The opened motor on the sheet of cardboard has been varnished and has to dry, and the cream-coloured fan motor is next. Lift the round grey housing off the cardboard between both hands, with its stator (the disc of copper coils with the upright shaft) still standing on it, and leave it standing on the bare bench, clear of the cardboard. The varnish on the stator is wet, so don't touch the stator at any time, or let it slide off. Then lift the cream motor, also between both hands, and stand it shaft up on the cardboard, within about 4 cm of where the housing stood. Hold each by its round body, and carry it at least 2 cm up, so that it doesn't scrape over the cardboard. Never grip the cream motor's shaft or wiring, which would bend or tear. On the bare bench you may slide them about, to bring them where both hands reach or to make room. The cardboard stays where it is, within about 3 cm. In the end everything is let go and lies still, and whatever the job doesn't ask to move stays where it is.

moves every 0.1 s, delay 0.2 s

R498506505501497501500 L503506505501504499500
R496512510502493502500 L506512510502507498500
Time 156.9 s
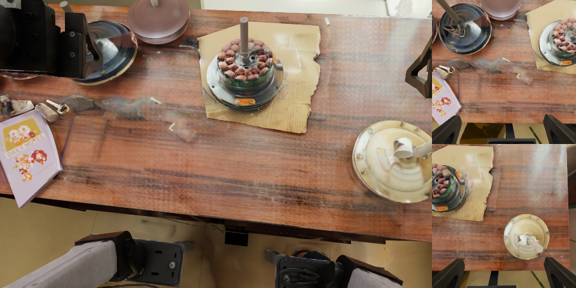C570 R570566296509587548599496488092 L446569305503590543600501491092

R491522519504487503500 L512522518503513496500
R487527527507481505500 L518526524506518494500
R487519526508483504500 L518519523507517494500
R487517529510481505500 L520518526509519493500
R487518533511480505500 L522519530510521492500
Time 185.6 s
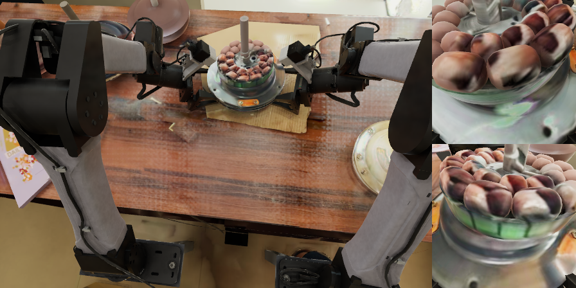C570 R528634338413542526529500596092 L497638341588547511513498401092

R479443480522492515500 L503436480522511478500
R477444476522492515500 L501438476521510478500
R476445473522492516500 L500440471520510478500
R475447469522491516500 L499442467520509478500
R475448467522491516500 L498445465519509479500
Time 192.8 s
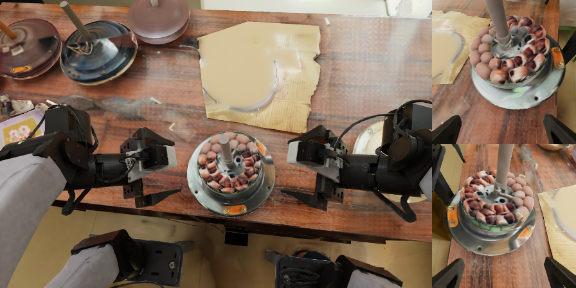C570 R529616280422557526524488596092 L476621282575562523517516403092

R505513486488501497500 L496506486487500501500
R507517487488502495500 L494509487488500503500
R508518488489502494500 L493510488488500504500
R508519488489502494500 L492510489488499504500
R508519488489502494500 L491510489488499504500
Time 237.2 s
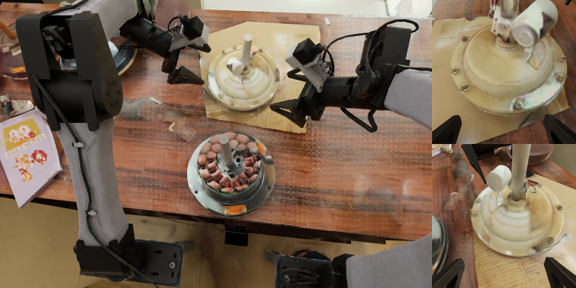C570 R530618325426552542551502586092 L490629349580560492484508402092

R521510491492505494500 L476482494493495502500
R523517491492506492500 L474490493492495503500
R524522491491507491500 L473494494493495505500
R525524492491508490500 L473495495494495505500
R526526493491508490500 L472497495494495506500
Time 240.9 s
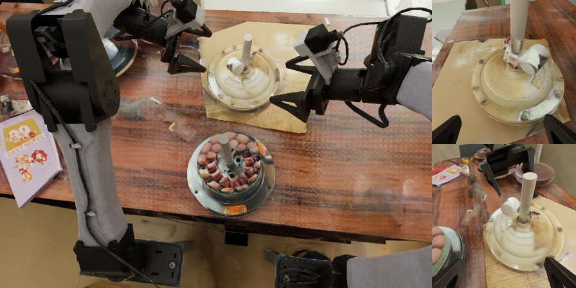C570 R528608323418541540546505589092 L491619351586551496487513402092

R507513502498503493500 L483496498498497505500
R507514503498503493500 L483495498499497505500
R507514502497504493500 L483495498499497505500
R507514503497504493500 L486497497498498505500
R507514503497504493500 L486500497498498505500
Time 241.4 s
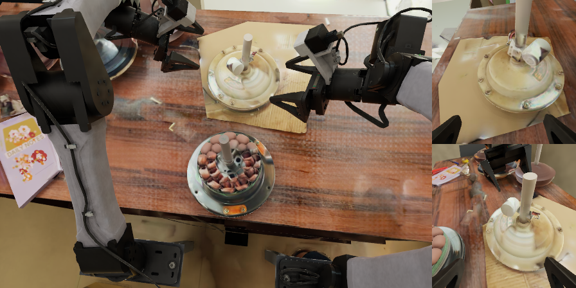C570 R528608323418541540546505589092 L487618353586551500491514401092

R507514503498504493500 L486501497497498505500
R507514503498503493500 L486501497497498505500
R507514503498504493500 L487501496497498505500
R507514502497504493500 L490501496497499505500
R507514503497504493500 L491501495497499505500
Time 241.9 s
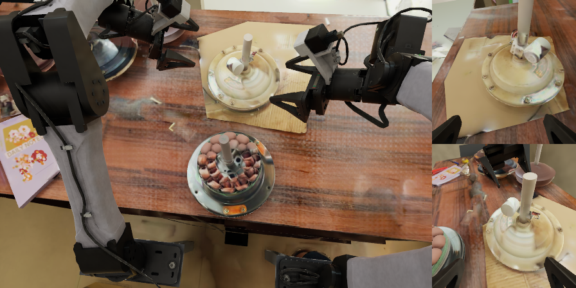C570 R528608323418541540546505589092 L485617354586551502493515401092

R507514503498503493500 L492501495497499505500
R507514503498503493500 L492501495497499505500
R507514503497504493500 L492501495497499505500
R507514503497504493500 L492502495497499505500
R507514503497504493500 L492502495497499505500
R507514503498504493500 L493502495497499504500
R507514503498504493500 L494502495496499503500
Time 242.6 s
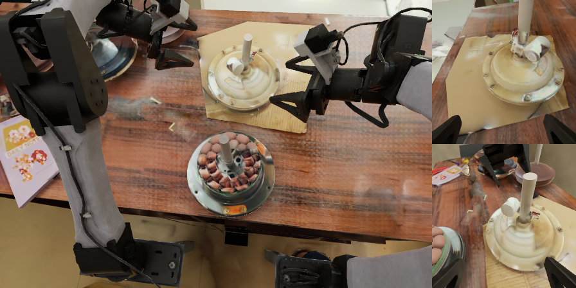C570 R528608323418541540546505589092 L484616354586552502493516402092

R507514502498503493500 L494503495496499503500
R507514502497503493500 L494504495496499503500
R507514502497504493500 L494503495496499503500
R507514502497504493500 L495504495496499503500
R507514502497504493500 L495503495496499503500
R507514502497503493500 L495503495496499503500
R507514502497503493500 L495503495496499503500
R507514502497504493500 L495503495496499503500
R507514502497504493500 L495503495496499503500
R507514502497504493500 L495502496496499503500
R507514502497504493500 L496501497497500502500
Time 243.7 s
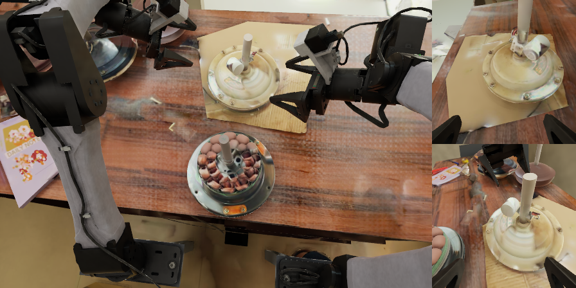C570 R528608323418541540546505589092 L483616353585553502493516401092

R507514502497504493500 L498501498
R507513502497503493500
R507513502498503493500
R506513502498503493500
R506513502497503493500
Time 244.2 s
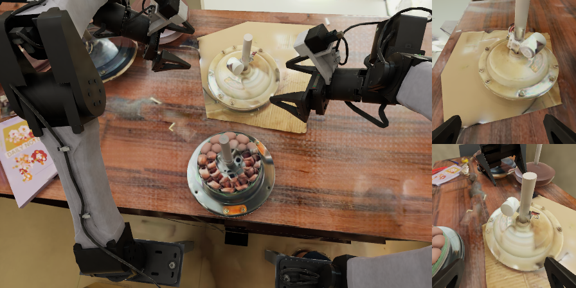C570 R528608323418541540546505589092 L482617352584555501493512401092

R507513502497503493500
R506513502497503494500 L500500502
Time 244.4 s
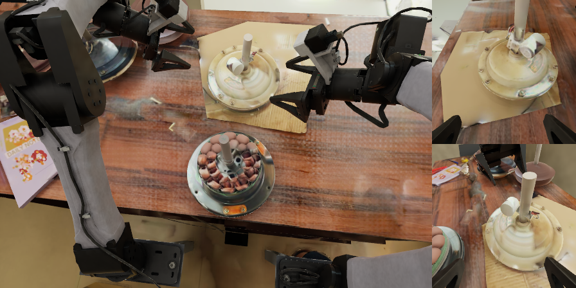C570 R528608323418541540546505589092 L482617352584555501493512401092

done
